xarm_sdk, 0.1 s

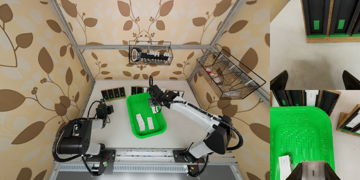R 338 -73 179, 51 8 -85, 19 -98 2, 38. L 361 340 43, 80 19 -56, 22 -97 -2, 94. Camera -47 61 792, 63 1 -77, 1 -100 -1
right.set_servo_cartesian([338.2, -72.6, 179.0, 178.7, -31.4, 11.7])
right.set_gripper_position(344)
left.set_servo_cartesian([360.6, 340.2, 43.3, -178.4, -55.7, 11.6])
left.set_gripper_position(850)

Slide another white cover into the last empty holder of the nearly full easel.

right.set_servo_cartesian([309.4, -63.8, 140.7, 178.6, -22.3, 12.7])
right.set_gripper_position(301)
left.set_servo_cartesian([360.6, 340.2, 43.4, -178.4, -55.8, 11.6])
